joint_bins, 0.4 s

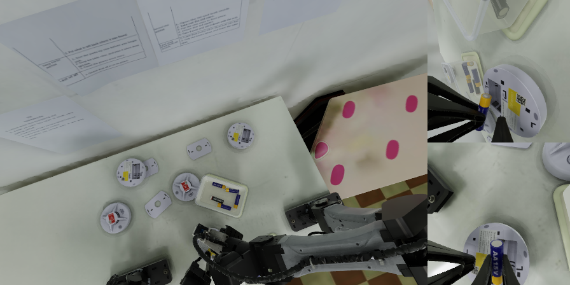R joints 90 88 46 -16 13 45, 40 51 76, 22 52 -82, 68 -69 -25, 13. L joints -117 63 22 -26 -42 33, 8 79 67, 46 -56 -68, -42 54 -73, 0. Camera 155 -6 746, 26 -8 -96, -34 -94 -1

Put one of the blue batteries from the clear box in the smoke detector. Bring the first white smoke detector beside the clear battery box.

131 131 125 131 129 131 0 127 129 128 128 127 127 0
